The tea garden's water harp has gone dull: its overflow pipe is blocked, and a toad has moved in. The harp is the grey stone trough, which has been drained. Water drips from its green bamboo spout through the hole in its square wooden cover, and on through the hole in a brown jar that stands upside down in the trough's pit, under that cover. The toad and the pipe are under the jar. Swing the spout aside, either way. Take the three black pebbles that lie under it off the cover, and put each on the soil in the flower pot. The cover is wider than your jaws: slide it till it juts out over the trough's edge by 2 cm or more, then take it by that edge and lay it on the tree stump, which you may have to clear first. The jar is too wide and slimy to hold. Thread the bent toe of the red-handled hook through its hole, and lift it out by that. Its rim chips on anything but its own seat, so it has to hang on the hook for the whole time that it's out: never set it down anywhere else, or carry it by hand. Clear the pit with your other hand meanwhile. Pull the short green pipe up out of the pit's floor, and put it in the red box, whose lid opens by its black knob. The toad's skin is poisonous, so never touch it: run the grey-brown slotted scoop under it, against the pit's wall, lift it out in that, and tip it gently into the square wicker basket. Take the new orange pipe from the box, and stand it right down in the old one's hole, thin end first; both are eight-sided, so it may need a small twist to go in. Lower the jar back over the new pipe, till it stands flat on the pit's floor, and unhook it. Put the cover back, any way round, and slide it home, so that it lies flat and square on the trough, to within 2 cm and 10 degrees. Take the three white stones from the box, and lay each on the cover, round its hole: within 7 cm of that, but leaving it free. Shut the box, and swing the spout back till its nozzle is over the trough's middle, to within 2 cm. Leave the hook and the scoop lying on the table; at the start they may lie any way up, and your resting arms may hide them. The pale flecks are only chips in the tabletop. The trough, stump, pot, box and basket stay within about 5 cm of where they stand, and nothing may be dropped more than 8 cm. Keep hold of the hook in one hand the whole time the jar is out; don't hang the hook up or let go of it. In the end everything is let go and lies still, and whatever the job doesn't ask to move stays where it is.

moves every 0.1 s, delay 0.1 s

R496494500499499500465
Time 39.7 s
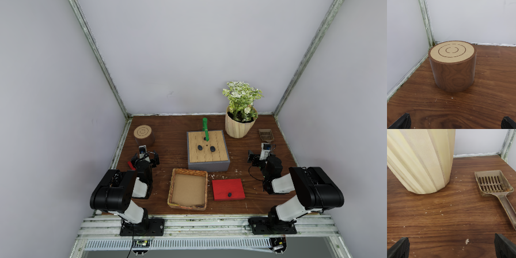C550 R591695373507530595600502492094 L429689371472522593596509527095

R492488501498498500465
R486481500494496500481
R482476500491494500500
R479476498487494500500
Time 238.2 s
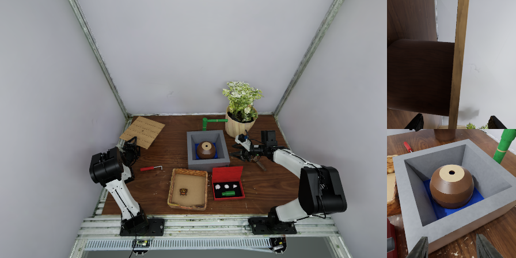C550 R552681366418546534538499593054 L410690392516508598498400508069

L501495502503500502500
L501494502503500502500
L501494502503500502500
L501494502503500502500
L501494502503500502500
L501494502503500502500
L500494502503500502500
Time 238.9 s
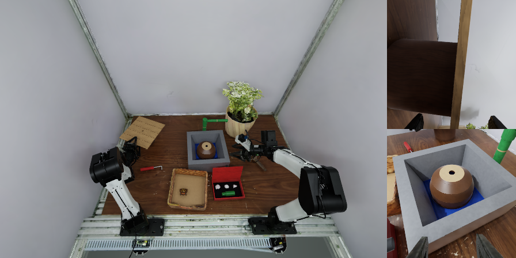C550 R552681366418546534538499593054 L410690392516508598497400508069

L500495501503500502500
L500496501503500502500
L500497500
L500497500
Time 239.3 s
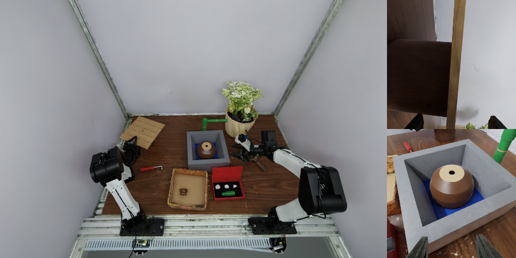C550 R552681366418546534538499593054 L410690392516507598498400507069

L500496500
L500497500
L500497500
L500497500
L500497500
L500497500
L500498500
hold
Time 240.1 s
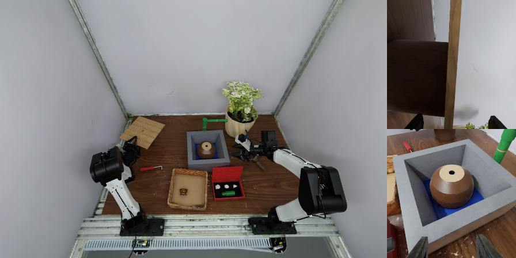C550 R552681366418546534538499593054 L410689393516506599499400506069

hold
hold
L500499500500500500460
L500499500500500500460
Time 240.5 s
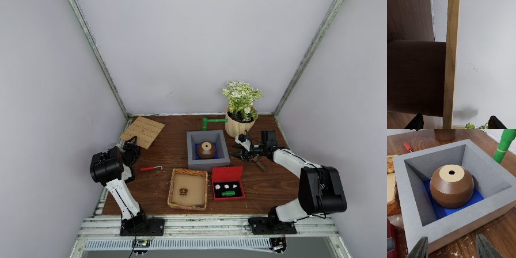C550 R552681366418546534538499593054 L410689393516506599499400506060

L500499500500500500460
L500500500500500500470
L500500500500500500479
L500500500500500500494
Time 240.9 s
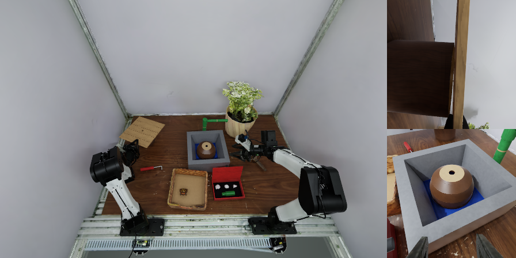C550 R552681366418546534538499593054 L410689393516506599499400506006

L500499500500500500494
L500499500500500500494
L500491500501500501494
L500482500503500501494
L509474495503507500494
L518465490504513500494
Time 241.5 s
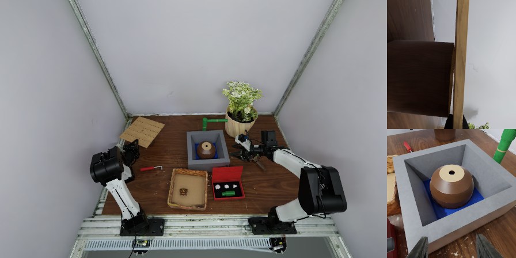C550 R552681366418546534538499593054 L410689393516506599499400506006

L532462478504524500494
L544464468505534500494
L548470461504539500494
L549476458502541500494
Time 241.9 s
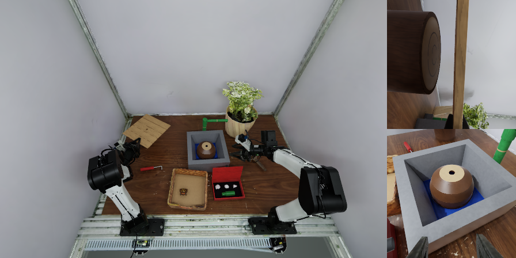C550 R552681366418546534538499593054 L420680388539503592499400504006

L557479458502543500494
L564481458503544501494
L569485463503543501494
L572488468502542501494
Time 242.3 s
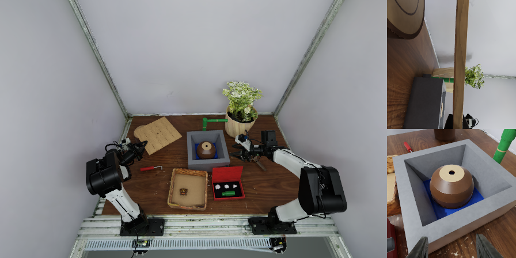C550 R552681366418546534538499593054 L433676380567502574499400503006

L569488477503535501494
L563489486504528501494
L557492494504517501494
L554496499503510501494
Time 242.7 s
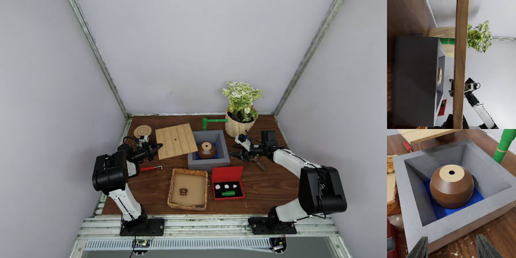C550 R552681366418546534538499593054 L457675374589501546500400502006

L553499501502507500494
L552501504502505500494
L547507505502504500494
L542510507502504500494
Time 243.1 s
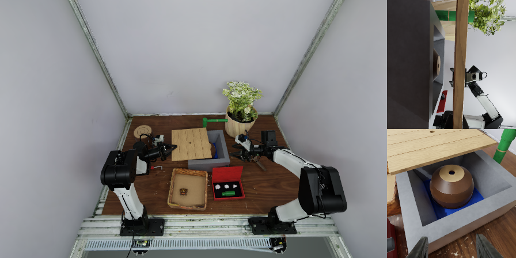C550 R552681366418546534538499593054 L477677372594501533500400503006

L525514509503501500494
L511515511504499500494
L501511509505498499494
L498505508507498499494
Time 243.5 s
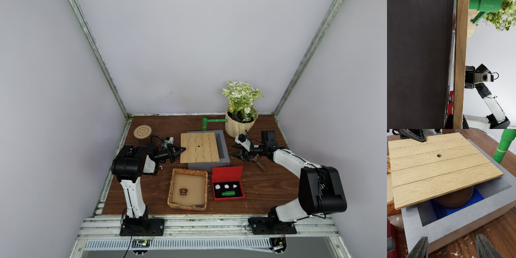C550 R552681366418546534538499593054 L487685374596502529501400504006

L497503506505498499494
L497502504502498500494
L497501504
L498500503
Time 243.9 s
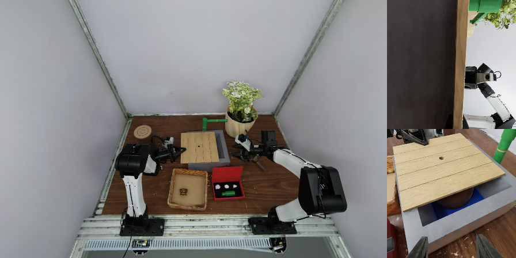C550 R552681366418546534538499593054 L487686374596501529501400500006

L498500504
L498500504
L497500504
L497500504
L497500504
L497500504
L497500504
L498500503
L498500503
L498500502
L498500502
L498500502
L498500502
L498500502
L498500502
L498500502
L498500502
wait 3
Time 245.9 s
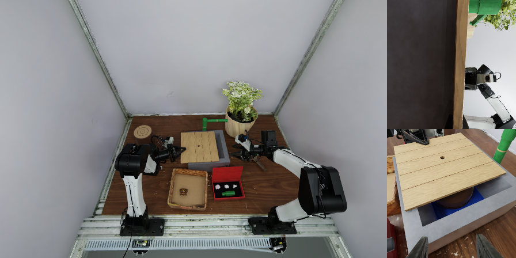C550 R552681366418546534538499593054 L486686375595501530501400500006

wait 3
L500500500500500500540
L500500500500500500540
L501500498500501500540
L503499496501503500517
L504499494501503500510
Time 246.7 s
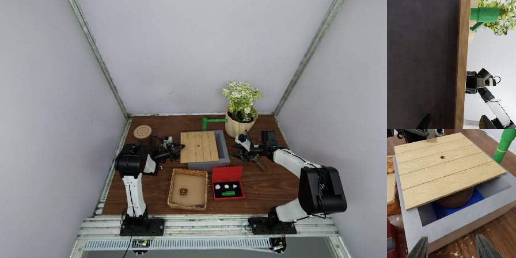C550 R552681366418546534538499593054 L485686377594501533501400501055

L504499494501504500500
L504499494501504500500
L504499494501504500500
L504499494501504500500
L495498491501504500500
L487498489501503500500
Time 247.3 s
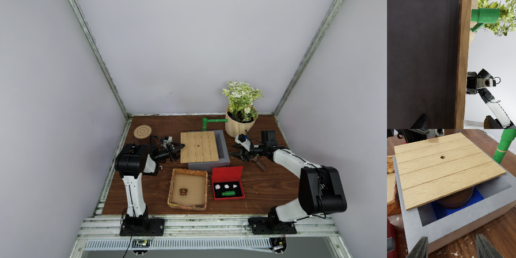C550 R552681366418546534538499593054 L485687377594501534501400502060

L477497484501504500500
L473497477501506500500
L474488473502508500500
L476480473503509500500
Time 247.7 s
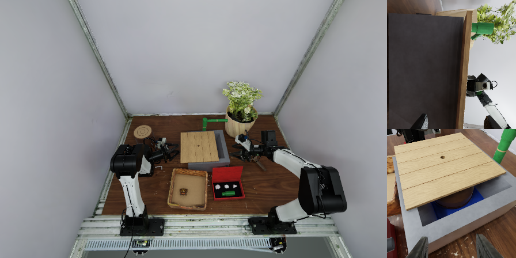C550 R552681366418546534538499593054 L473688377592502539500400505060

L485469475504510500500
L492464477503510500500
L499470478500510500500
L502478480498509500500
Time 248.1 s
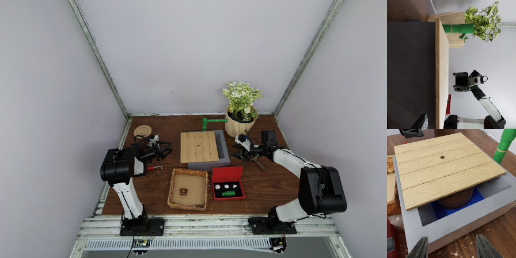C550 R552681366418546534538499593054 L467678374592500539501400498060

L504491483496508500500
L506499485496508499500
L507502486497508500500
L507501487499507500500
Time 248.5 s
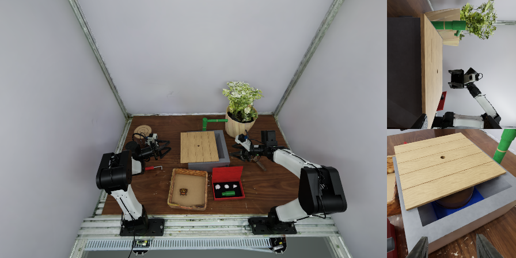C550 R552681366418546534538499593054 L466673373593501537501400500060

L507501487499507500500
L506499487501507500500
L506499487501507500500
L507499487501507500500
L506499488501507500500
L506499488501507500500
L506499488501507500500
L506499488501507500500
L506499488500507500500
L506499488500507500500
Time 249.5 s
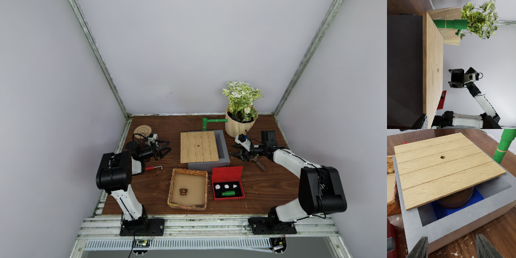C550 R552681366418546534538499593054 L466674373593501536501400501060

L506499489500506500500
L505499490500505500500
L505499491500505500500
L505499491500504500500
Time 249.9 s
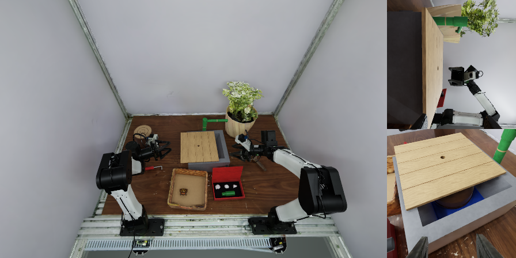C550 R552681366418546534538499593054 L466674372594501535501400501060

L505499491500504500500
L505499491500504500500
L505499491500504500500
L505499491500504500500
L505499492500504500500
L504499494501503500500
L502499497
L502500498
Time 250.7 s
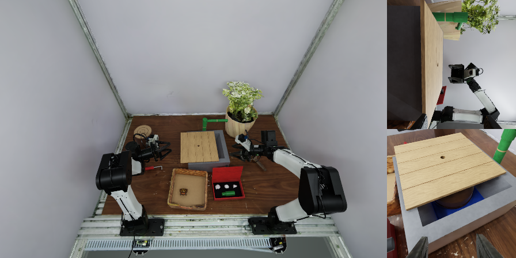C550 R552681366418546534538499593054 L467674370594501533501400501060

L502500498
L502500498
hold
hold
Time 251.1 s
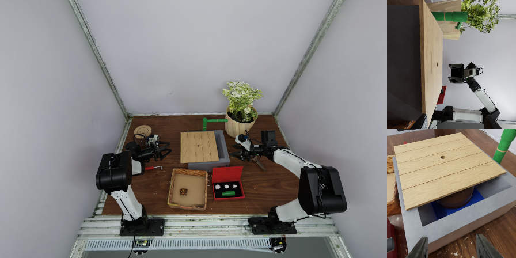C550 R552681366418546534538499593054 L467674370595501533501400500060

hold
L501499504492497499500
L500499508485493498500
L499504512475483498500
L498512515467474499500
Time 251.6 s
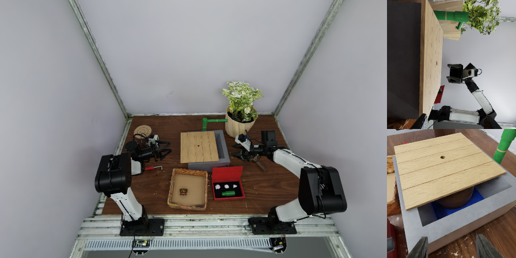C550 R552681366418546534538499593054 L467672370594502534499400507060

L498521513464473501500
L497526511464475503500
L493531511463475505500
L492532509462475507500
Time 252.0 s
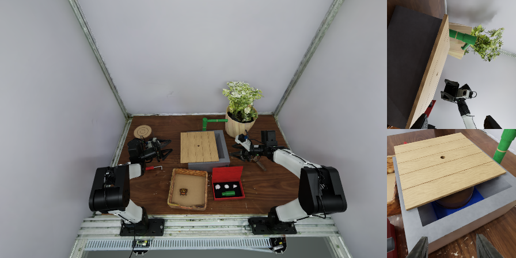C550 R552681366418546534538499593054 L467675373583516553495407536060

L491529509462473510500
L491524509462472513500
L490521507465475517500
L488522503466478520500
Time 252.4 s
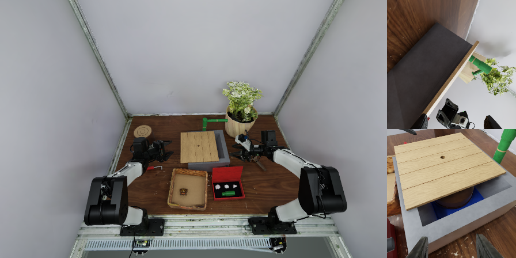C550 R552681366418546534538499593054 L468679376568542560493422562060

L484524500466478524500
L483524497465478527500
L485522500467480531500
L486521501468482534500
